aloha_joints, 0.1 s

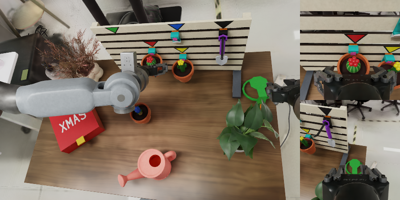R joints -3 -5 -41 127 108 -40 27, 455 -343 266, 64 12 -76, 18 -98 0, 39. L joints -14 -59 76 -102 -122 -1 -66, 598 40 158, 72 -3 -70, -4 -100 0, 102. Camera 162 -186 857, 36 28 -89, 11 -96 -26
[-0.247, -1.034, 1.322, -1.776, -2.123, -0.022, -1.157, 1.00, -0.046, -0.087, -0.710, 2.221, 1.881, -0.696, 0.478, 0.38]

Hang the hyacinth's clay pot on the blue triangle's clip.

[-0.278, -1.000, 1.308, -1.880, -2.144, -0.035, -1.226, 1.00, -0.046, -0.087, -0.710, 2.221, 1.881, -0.696, 0.478, 0.40]
